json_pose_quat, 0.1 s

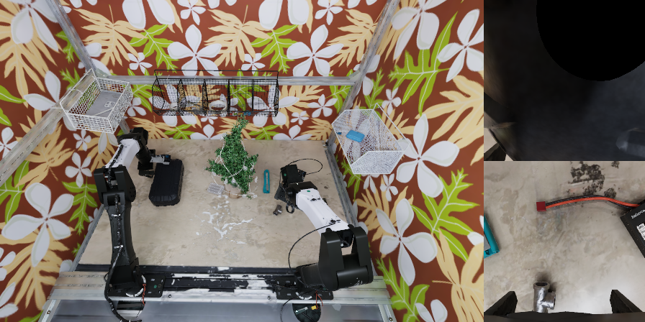R 317 -287 96, 42 -16 -89, -45 -89 -5, 81. L 520 388 41, 18 7 -98, -97 -15 -18, 90. Camera -141 -85 890, 64 1 -77, 1 -100 0
{"right": {"position": [0.317, -0.287, 0.096], "rotation": [0.030, 0.946, -0.229, 0.228], "gripper": 0.081}, "left": {"position": [0.520, 0.388, 0.041], "rotation": [0.084, -0.757, 0.647, -0.044], "gripper": 0.090}}

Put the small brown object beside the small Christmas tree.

{"right": {"position": [0.297, -0.258, 0.076], "rotation": [0.044, 0.940, -0.310, 0.133], "gripper": 0.068}, "left": {"position": [0.513, 0.376, 0.037], "rotation": [0.057, -0.757, 0.650, -0.049]}}
